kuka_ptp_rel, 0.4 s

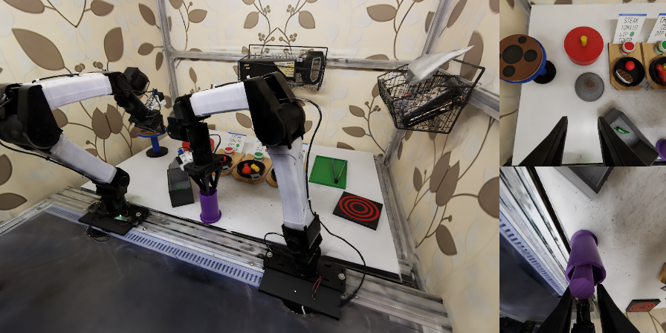R joints 74 108 91 -81 0 1, 91 4 123, -3 -12 -99, 96 -29 1, 32. L joints 3 56 55 -54 3 5, 259 312 197, 56 -1 -83, -3 -100 0, 44. Camera -390 -300 533, 80 29 -52, 34 -94 0

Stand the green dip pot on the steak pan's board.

R: PTP_REL {A1 -2.34, A2 -15.10, A3 -7.73, A4 5.06, A5 1.62, A6 2.60}
R: GRIP(30.7)
L: PTP_REL {A1 -17.15, A2 12.60, A3 2.38, A4 8.86, A5 -7.25, A6 -10.36}
L: GRIP(69.9)
